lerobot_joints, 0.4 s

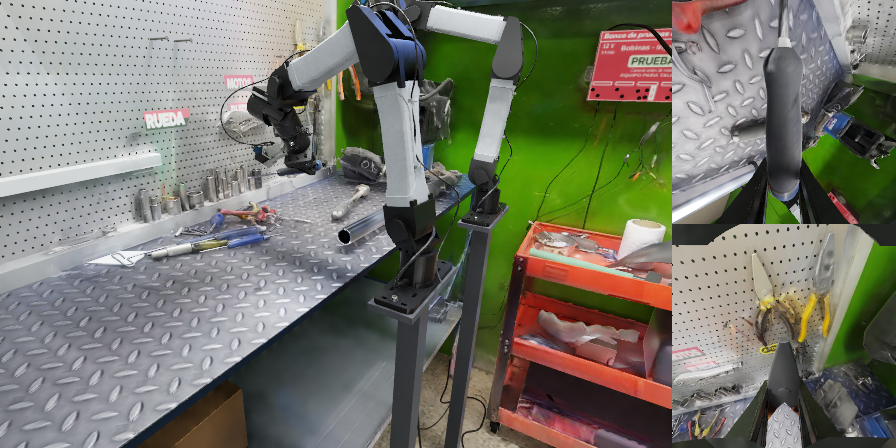R joints 7 84 97 -32 14 11, 446 -216 414, 94 -13 -31, -17 -98 -11, 30. L joints -8 101 78 -50 40 -42, 359 65 140, 12 -67 -73, 41 -63 66, 28. Camera -231 826 352, 53 -77 -36, -83 -56 0
{"right_j1.pos": 7.1, "right_j2.pos": 84.3, "right_j3.pos": 97.2, "right_j4.pos": -31.7, "right_j5.pos": 14.1, "right_j6.pos": 11.5, "right_grip.pos": 32, "left_j1.pos": -8.3, "left_j2.pos": 101.3, "left_j3.pos": 78.3, "left_j4.pos": -50.2, "left_j5.pos": 40.5, "left_j6.pos": -42.0, "left_grip.pos": 31}

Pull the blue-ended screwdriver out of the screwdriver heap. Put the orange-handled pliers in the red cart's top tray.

{"right_j1.pos": -6.9, "right_j2.pos": 66.5, "right_j3.pos": 87.9, "right_j4.pos": -50.4, "right_j5.pos": 3.9, "right_j6.pos": 25.7, "right_grip.pos": 13, "left_j1.pos": -11.9, "left_j2.pos": 95.3, "left_j3.pos": 72.1, "left_j4.pos": -48.7, "left_j5.pos": 54.9, "left_j6.pos": -23.6, "left_grip.pos": 13}
